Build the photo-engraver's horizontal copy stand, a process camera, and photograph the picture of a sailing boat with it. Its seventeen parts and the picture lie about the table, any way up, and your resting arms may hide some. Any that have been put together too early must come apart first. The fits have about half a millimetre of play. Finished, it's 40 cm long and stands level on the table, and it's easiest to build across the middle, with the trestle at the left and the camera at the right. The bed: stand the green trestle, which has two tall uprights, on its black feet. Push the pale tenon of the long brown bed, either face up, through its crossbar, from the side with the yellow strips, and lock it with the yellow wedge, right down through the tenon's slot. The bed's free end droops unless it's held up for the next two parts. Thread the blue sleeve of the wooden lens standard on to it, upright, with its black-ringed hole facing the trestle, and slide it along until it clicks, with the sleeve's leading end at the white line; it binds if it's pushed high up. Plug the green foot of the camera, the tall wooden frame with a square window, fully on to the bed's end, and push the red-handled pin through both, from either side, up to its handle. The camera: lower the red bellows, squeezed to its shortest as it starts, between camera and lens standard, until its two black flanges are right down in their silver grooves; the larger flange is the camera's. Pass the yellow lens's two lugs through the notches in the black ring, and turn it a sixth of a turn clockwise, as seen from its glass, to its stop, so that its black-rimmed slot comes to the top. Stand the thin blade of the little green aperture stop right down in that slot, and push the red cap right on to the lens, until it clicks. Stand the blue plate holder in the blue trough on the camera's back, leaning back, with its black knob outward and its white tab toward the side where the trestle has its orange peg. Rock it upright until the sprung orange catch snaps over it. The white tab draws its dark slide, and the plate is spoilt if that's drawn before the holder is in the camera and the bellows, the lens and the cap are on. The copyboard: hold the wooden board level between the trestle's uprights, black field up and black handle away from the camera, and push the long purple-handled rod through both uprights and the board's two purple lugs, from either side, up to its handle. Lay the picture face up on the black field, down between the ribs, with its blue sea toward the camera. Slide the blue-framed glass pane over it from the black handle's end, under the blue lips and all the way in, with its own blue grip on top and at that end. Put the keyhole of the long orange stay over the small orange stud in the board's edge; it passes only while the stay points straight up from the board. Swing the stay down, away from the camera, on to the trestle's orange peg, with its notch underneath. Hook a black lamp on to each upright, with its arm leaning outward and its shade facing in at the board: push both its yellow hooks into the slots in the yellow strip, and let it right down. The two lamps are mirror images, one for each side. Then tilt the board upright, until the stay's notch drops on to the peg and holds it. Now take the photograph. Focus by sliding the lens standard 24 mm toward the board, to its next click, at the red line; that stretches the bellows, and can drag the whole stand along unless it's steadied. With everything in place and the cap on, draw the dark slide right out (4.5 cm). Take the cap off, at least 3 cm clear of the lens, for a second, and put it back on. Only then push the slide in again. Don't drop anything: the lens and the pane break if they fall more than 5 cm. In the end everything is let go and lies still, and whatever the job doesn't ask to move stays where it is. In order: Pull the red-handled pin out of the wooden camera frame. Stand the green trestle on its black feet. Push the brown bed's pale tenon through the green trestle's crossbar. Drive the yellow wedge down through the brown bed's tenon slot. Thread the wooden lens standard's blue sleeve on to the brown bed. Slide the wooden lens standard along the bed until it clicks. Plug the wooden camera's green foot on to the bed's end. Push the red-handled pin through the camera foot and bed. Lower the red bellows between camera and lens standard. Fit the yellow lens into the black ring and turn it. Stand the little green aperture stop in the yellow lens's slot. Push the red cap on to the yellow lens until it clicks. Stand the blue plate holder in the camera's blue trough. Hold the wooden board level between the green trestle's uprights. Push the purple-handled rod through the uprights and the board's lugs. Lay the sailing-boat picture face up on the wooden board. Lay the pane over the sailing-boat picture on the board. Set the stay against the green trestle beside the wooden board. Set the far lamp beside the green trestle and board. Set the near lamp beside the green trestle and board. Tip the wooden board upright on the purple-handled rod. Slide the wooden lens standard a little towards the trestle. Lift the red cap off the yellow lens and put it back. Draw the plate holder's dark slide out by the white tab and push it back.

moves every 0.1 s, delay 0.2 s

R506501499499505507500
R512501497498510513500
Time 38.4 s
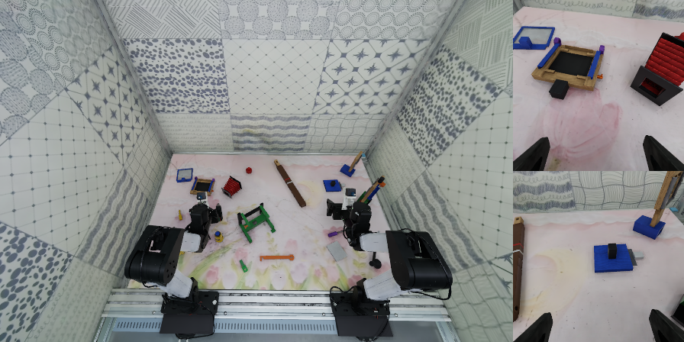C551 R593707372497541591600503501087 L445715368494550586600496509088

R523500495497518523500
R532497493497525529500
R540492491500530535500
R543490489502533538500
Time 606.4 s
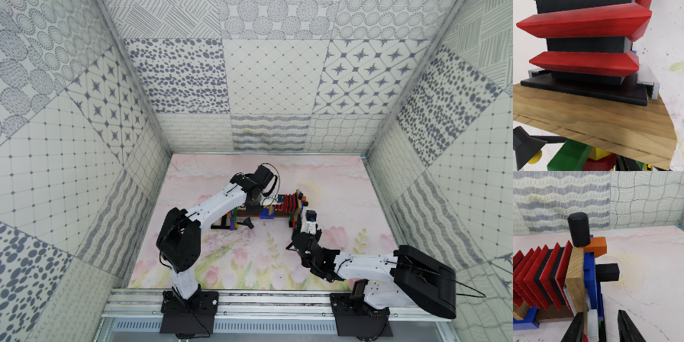C551 R548693346506524597600503493030 L500694360512593534497534406033

R492504500498496498500 L498499500
R492504500498496498500 L498498500
R492504500498496498500 L498499500
R493503500499496498500 L498499500
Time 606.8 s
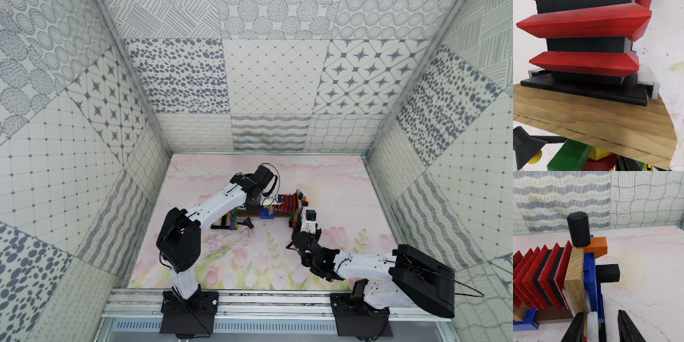C551 R548693346506524597600502493030 L500694360512593534497534406033

R495501501 L498499499
R496499501 L498499500
R498499500 L498499500
L498499500
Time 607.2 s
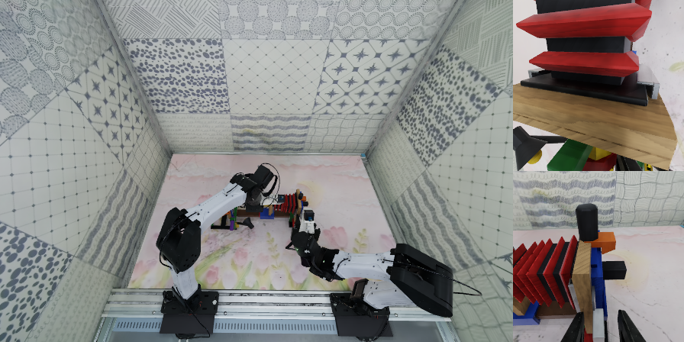C551 R546694346503526597600500497030 L500694360512593534497534406033

L498498499
L498498500
L498499500
L498499500
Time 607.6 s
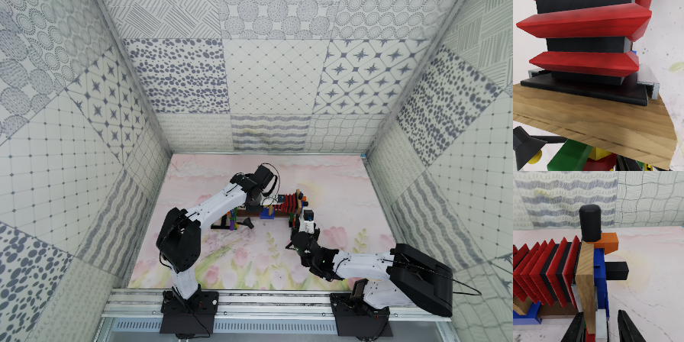C551 R546694346503525597600501497030 L500694359512593534497534406033

R501500500500501501470 L498498499
R501500500500501500470 L498499500
R501500500500501500489 L498499500
R501500500500501500493 L498499500
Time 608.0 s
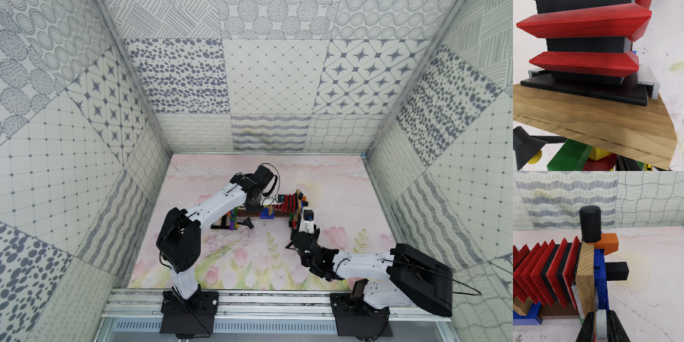C551 R546694346503525597600501497008 L500694359512593534497534406033

R501500500500501500493 L498499500
R501500501500501500493 L498498500
L498498500
L498498500
L498498500
L498498500
L498499500
L498499500
L498498500
L498499499
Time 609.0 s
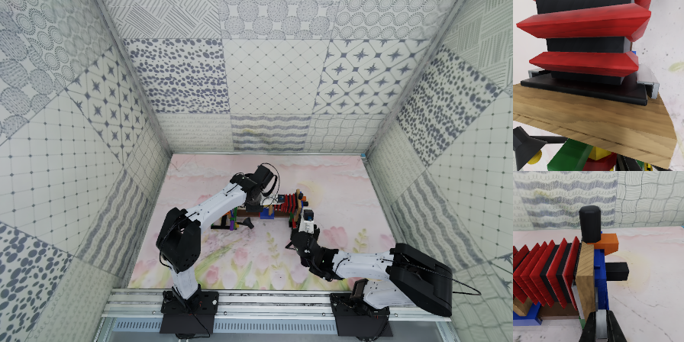C551 R546694346503525597600501497008 L500694359513593533497534406033

L498499500
L498499500
L498499500
L498499500
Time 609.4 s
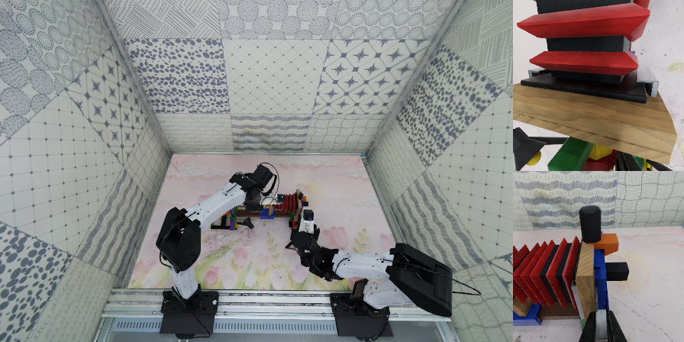C551 R546694346503525597600501497008 L500694359514594532497533406033

L498498500
L498499500
L498499500
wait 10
R501501497
R503501495499501500493
R504502490
R505502486499502499493
R506503482
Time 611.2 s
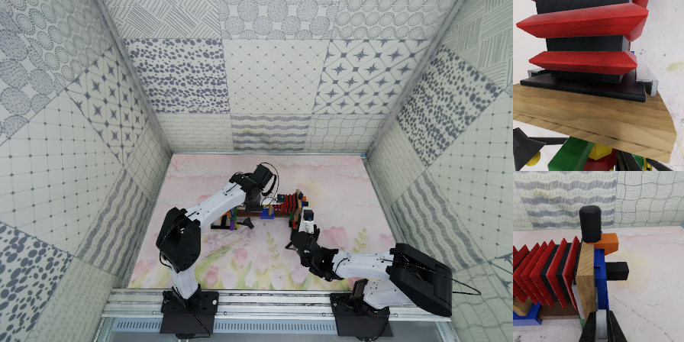C551 R546694346504525597600501496008 L500694359514594532496533406033

R506503480
R507503485
R507503486
R506503487
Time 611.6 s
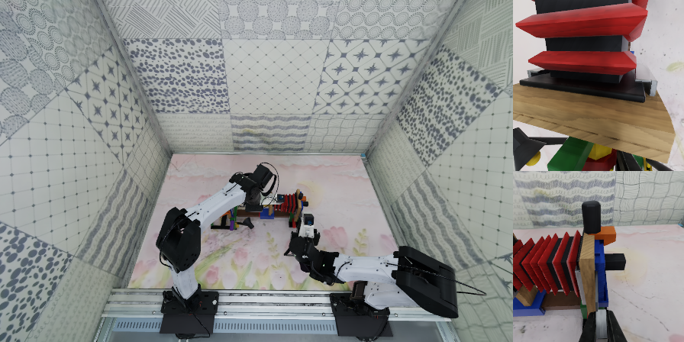C551 R545694341504526597600500496008 L500694359514594532496533406033

R506503486
R506503489
R506502490
R505502490
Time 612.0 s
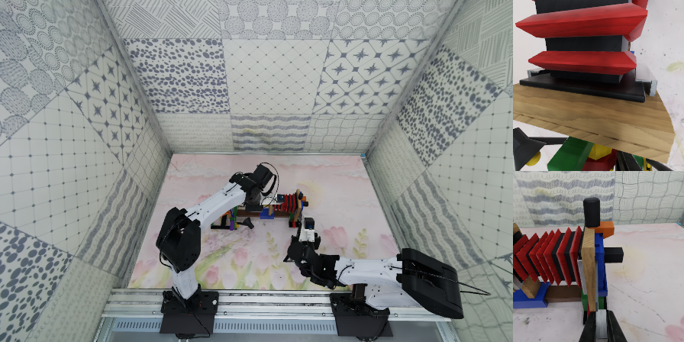C551 R545694338504526597600500495008 L500694359514594532496533406033

R505502490501500499493
R503501492
R502500493500499500493
R502500494
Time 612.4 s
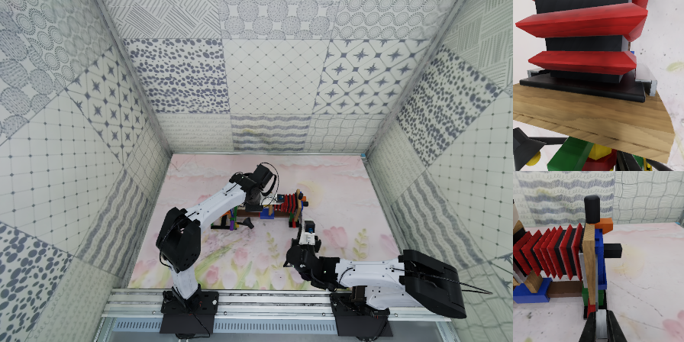C551 R545694335504525597600500496008 L500694359514594532496533406033

R502500496
R502500497
R502500498
R502500498
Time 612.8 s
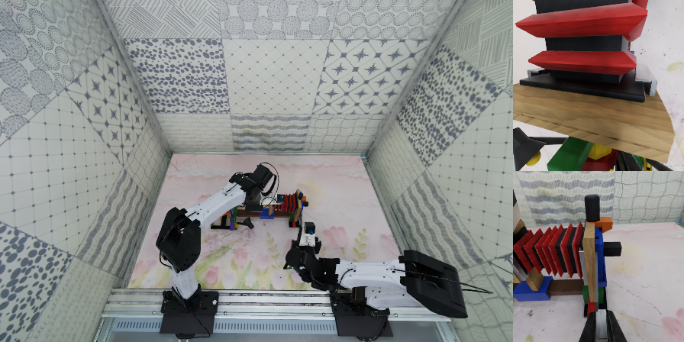C551 R545694335504525597600501496008 L500694359514594532496533406033

R502500498
R502500498
R502500498
R502501499
hold
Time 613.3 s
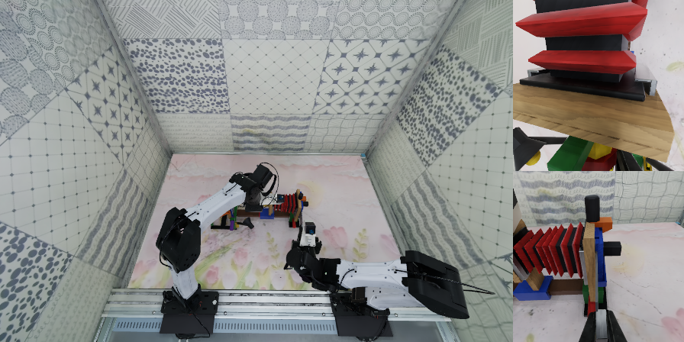C551 R545693334503525597600501496008 L500694359513594532496533406033

hold
hold
L497501500
L494502501499499502490
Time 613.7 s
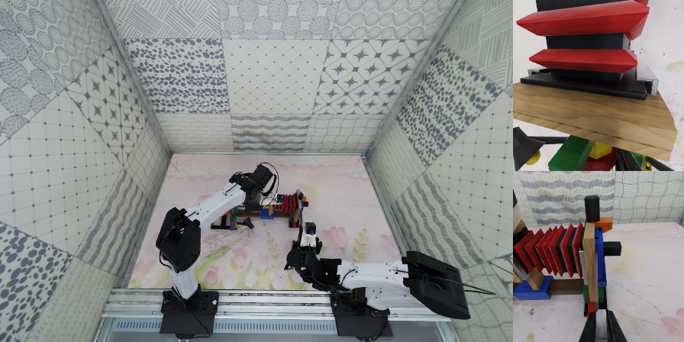C551 R545693334503525597600501497008 L500694359513594532496533406033

L492502501
L490503502
L489502502
L488502502500499501490
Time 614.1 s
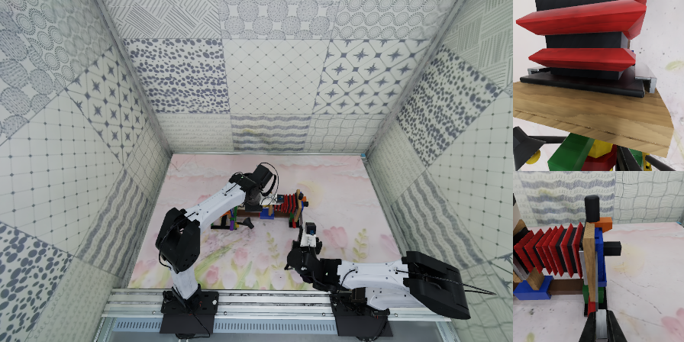C551 R546693334503525597600501497008 L500694359513594532496533406033

L488501501500500500490
L491501500
L494500501
L496500502500501498490
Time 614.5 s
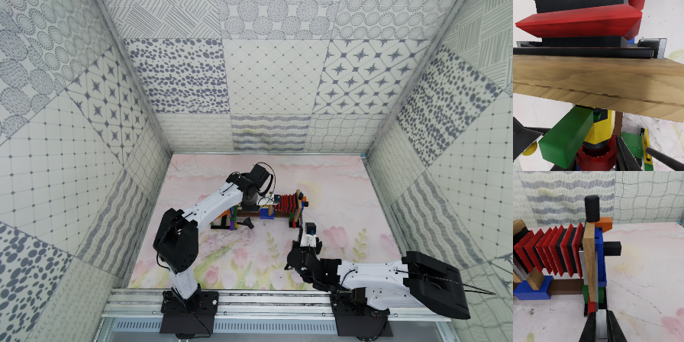C551 R546694334503525597600501497008 L495694359511594532496533406033

L498501502
L498502501
L499500498499500498490
L499497497
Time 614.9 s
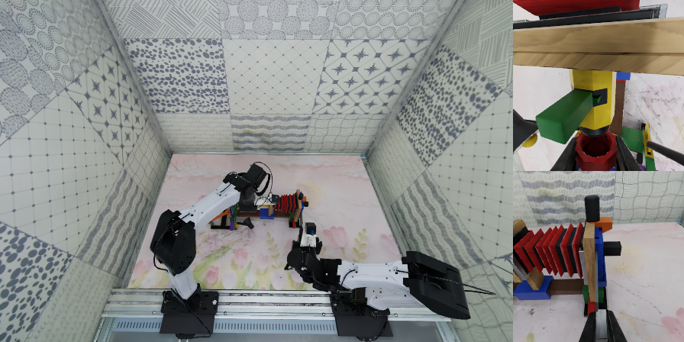C551 R546694334503525597600501497008 L494694359511594532495533406033

L498489493498500499490
L496483490
L496474488
L498466488
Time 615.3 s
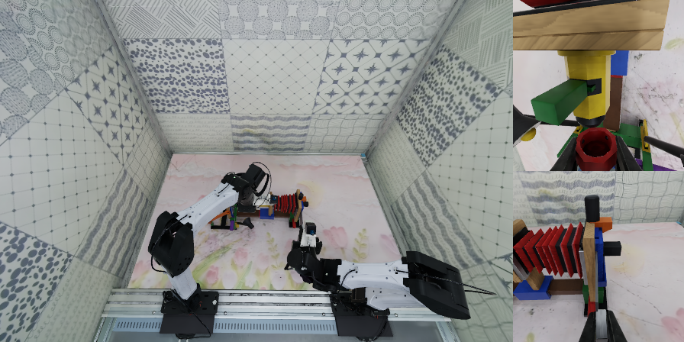C551 R546694334503525597600501497008 L492692357510595531494531405033

L500463491
L500465492500499497490
L503478495500499497490
L505489497
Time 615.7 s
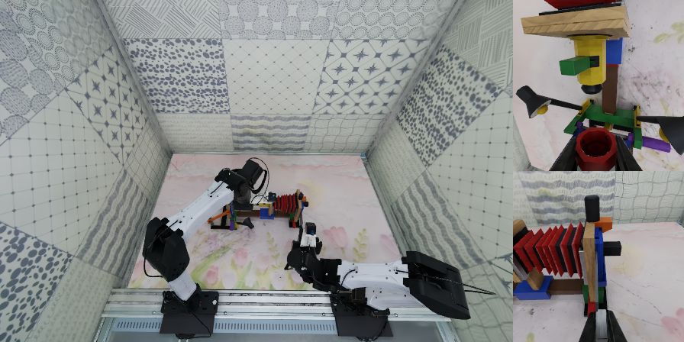C551 R546694334503525597600501497008 L490681355511594532495533406033

L506496499
L507497501
L507498502500499497490
L508498502501499497490
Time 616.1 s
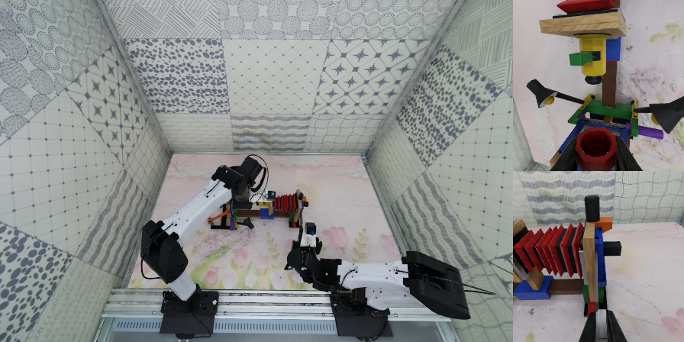C551 R546694334503525597600501497008 L489679354511594532495532406033

L508498503501499497490
L507498503
L506499504
L504500503
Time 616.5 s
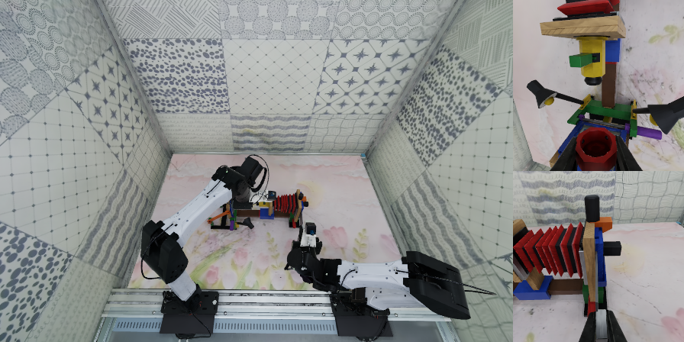C551 R546694334503525597600501497008 L490678353511594532496533406033

L503501502
L502502501
L502501502
L503500503501501499490
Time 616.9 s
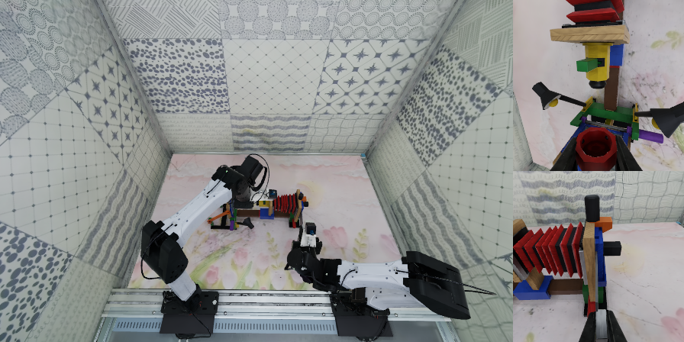C551 R546694334503525597600501497008 L491678354513593533497534406033

L504510508
L506521512501501499490
L505532513
L503539511
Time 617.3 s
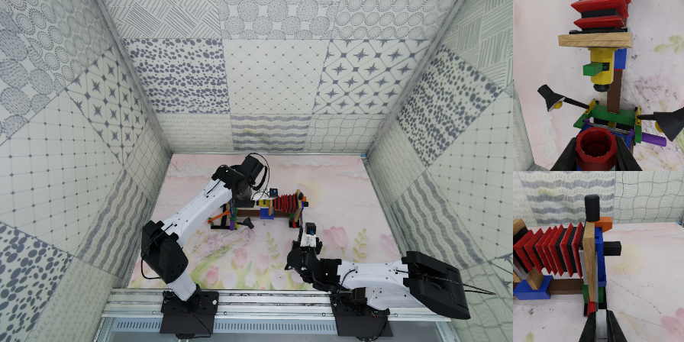C551 R546694334503525597600501497008 L493678356516592535498536407033

L501533508
L499526508499501502490
L498521507
L496522505
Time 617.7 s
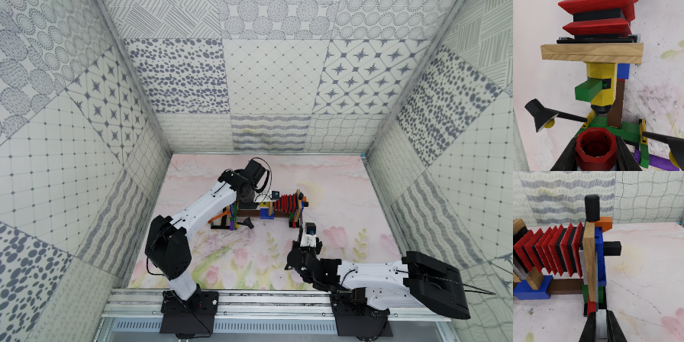C551 R546694334503525597600501497008 L495686358516592534497535407033

L494521503498500503490
L493520502497500503490
L493519502497500503490
L493518500497501504490
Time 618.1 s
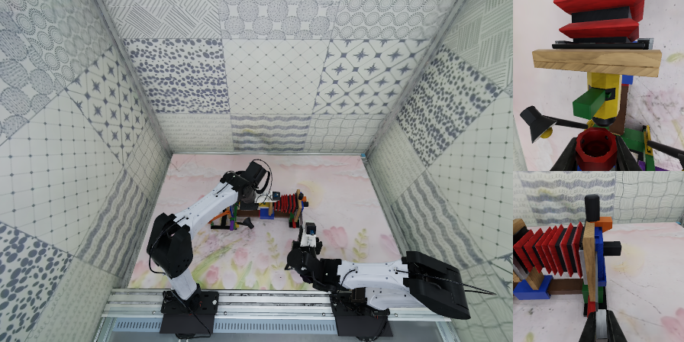C551 R546694334503525597600501497008 L496689359516592535497536407033

L493518499497501504490
L493517498497501504490
L494515498497500504490
L495514497497500504490
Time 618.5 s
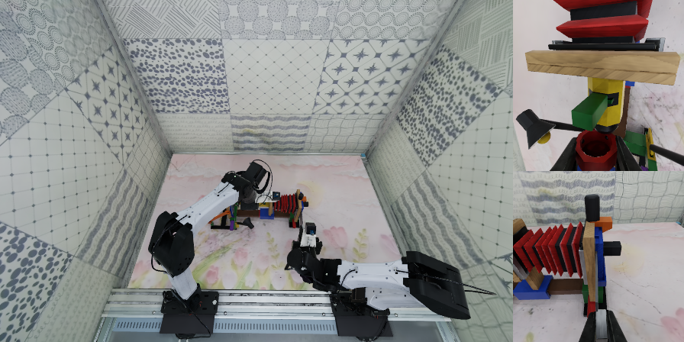C551 R546694334503525597600501497008 L496691360516592535497535407033

L496513497497501503490
L497511498498501503490
L496510498498500503490
L496510498498500503490
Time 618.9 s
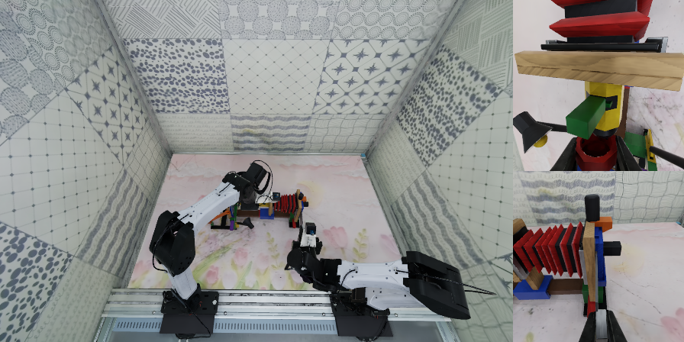C551 R546694334503525597600501497008 L496692360515593534497535406033

L495510498498500503490
L495510498498500503490
L495510498498500503490
L495509498498500503490
L495508498498500503490
L496505499
L497502499
L498501499
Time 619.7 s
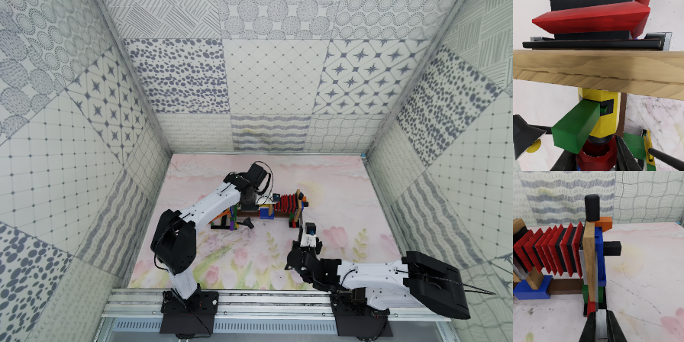C551 R546694334503525597600501497008 L496694360514594532497533406033

L498501499
L499501499
hold
hold
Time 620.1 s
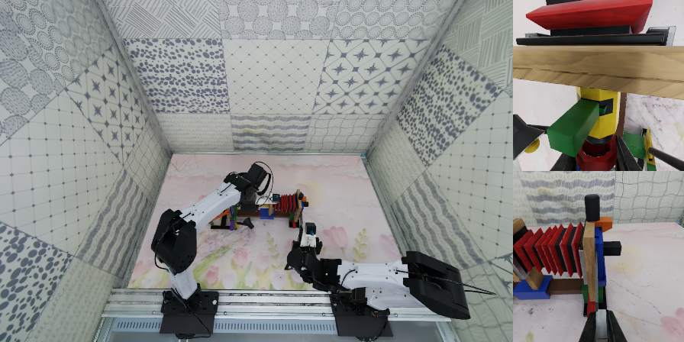C551 R546694334503525597600501497008 L496694360513594532496533406033

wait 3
L501499500
L503498499
L504498499
L504498500
L504498501
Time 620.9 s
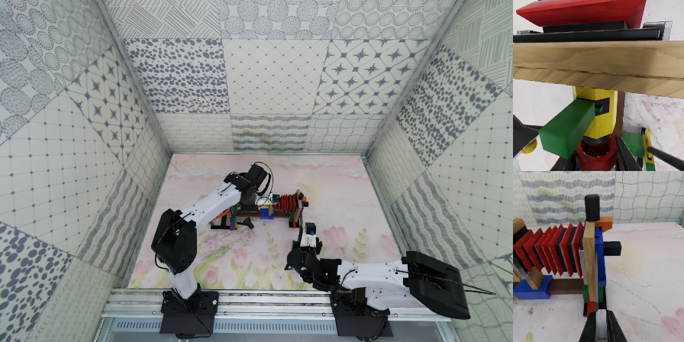C551 R546694334503525597600501497008 L495695359512594532496532405033

L505497501
L505496501
L505495501
L504495502
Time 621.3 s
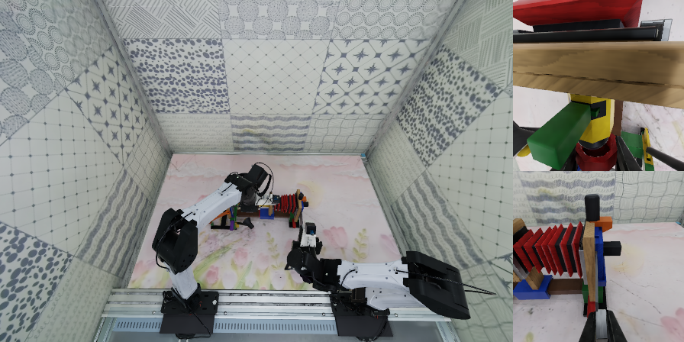C551 R546694334503525597600501497008 L495695359512594531495532405033

L504495502
L503495502
L503495502
L502497502
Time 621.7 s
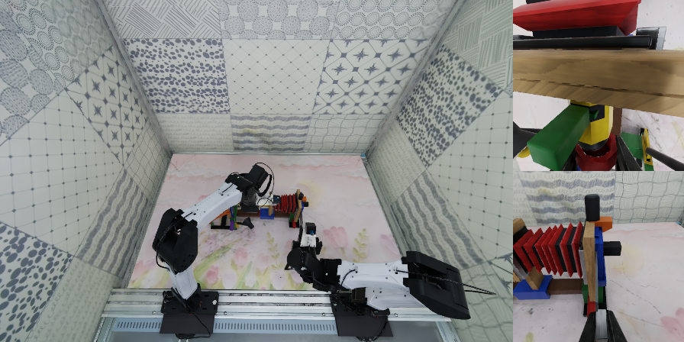C551 R546694334503525597600501497008 L496695359512594531495532405033

L501498501
hold
hold
hold
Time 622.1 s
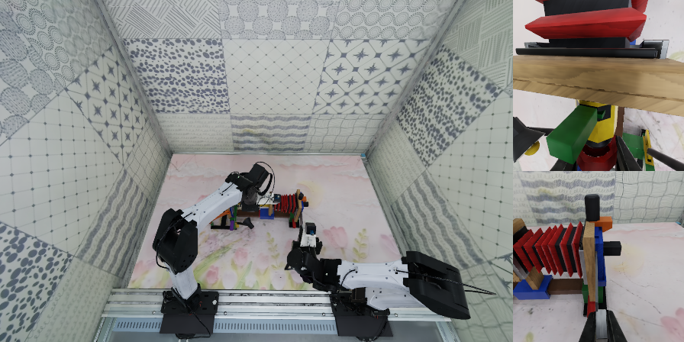C551 R546694334503525597600501497008 L497694359513594532496533406033

hold
L501501500
hold
L502501500
L502501500
L502500500
L503500501
L503499501
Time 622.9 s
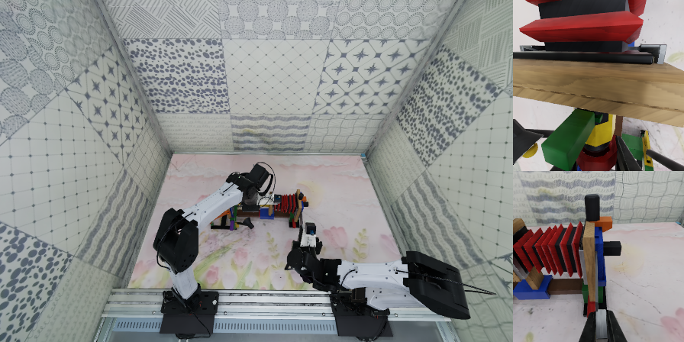C551 R546694334503525597600501497008 L497695359513594532496532405033

L504499501
L503499501
L503499501
L502500501
